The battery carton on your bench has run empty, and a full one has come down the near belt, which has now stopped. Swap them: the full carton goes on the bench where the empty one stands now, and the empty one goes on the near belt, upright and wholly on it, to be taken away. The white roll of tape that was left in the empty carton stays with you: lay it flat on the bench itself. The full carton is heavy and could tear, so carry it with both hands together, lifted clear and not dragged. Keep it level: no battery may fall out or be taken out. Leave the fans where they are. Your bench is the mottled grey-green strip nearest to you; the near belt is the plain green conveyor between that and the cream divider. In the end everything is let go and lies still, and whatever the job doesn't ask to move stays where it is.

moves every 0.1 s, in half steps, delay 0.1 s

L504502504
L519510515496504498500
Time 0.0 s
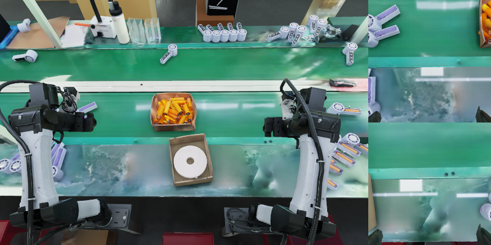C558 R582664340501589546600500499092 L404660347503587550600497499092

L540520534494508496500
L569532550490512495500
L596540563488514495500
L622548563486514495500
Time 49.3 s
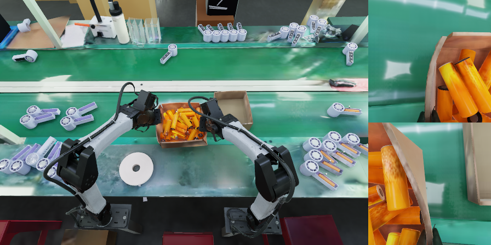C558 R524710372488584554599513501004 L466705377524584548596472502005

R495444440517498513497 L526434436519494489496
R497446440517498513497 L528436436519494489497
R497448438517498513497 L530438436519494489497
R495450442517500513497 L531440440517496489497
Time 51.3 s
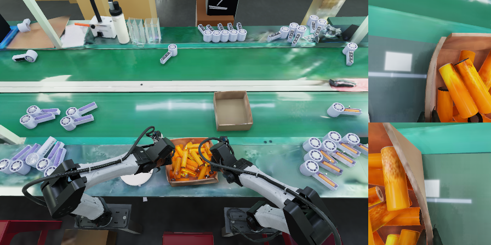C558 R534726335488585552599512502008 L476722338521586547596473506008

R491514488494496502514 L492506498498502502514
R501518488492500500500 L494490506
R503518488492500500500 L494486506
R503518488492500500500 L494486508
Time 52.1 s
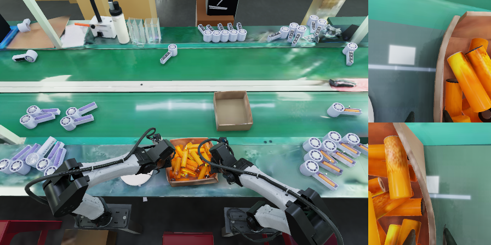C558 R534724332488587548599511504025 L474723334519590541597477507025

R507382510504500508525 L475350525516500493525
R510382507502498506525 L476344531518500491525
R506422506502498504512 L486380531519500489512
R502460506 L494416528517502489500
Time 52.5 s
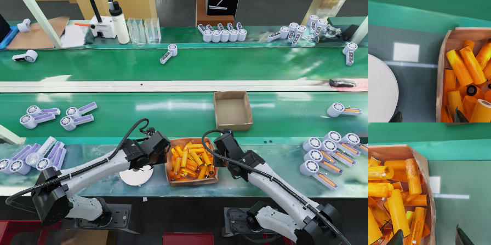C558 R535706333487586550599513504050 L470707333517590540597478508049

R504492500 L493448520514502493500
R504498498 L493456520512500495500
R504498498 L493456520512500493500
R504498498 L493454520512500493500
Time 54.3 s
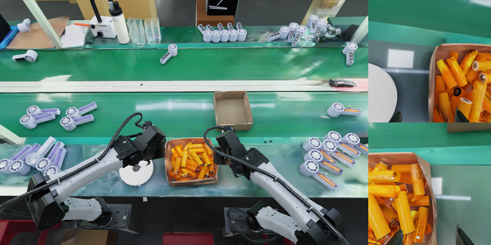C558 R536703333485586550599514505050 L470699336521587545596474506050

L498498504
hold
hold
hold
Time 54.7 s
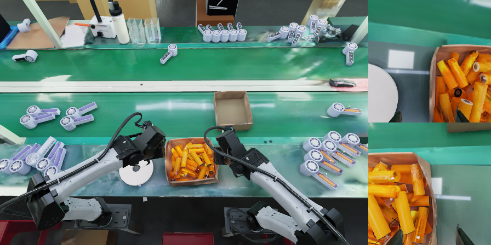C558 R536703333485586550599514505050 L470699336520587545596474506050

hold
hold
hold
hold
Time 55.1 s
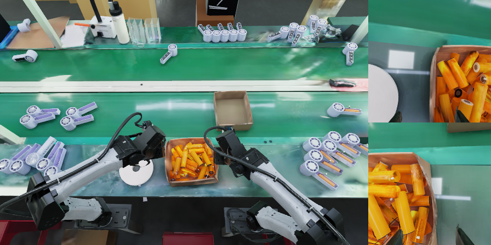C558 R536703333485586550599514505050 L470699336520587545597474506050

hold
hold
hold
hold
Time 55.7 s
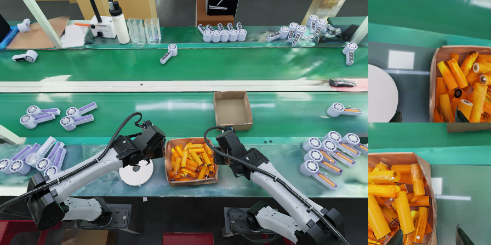C558 R536703333485586550599514505050 L470699336520587545596474506050

done
